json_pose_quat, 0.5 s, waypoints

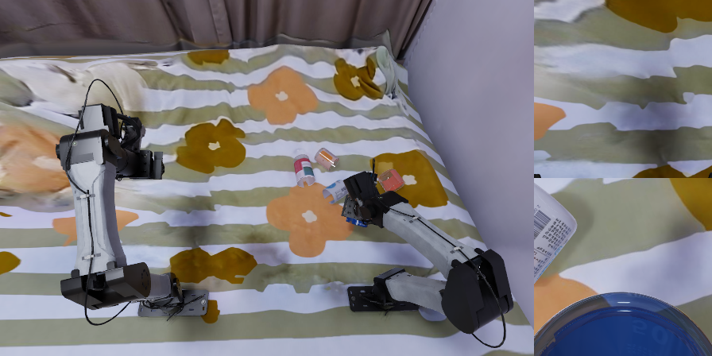R 254 -272 86, 45 -20 -87, -34 -94 5, 66. L 277 352 299, 45 -1 -89, -2 -100 1, 92. Camera -156 39 899, 55 -1 -83, -2 -100 0
{"right": {"position": [0.254, -0.272, 0.086], "rotation": [0.065, 0.954, -0.161, 0.245], "gripper": 0.066}, "left": {"position": [0.277, 0.352, 0.299], "rotation": [0.005, 0.973, -0.006, 0.232], "gripper": 0.092}}

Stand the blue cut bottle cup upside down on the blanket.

{"right": {"position": [0.226, -0.226, 0.082], "rotation": [0.130, 0.799, -0.148, 0.568], "gripper": 0.061}}
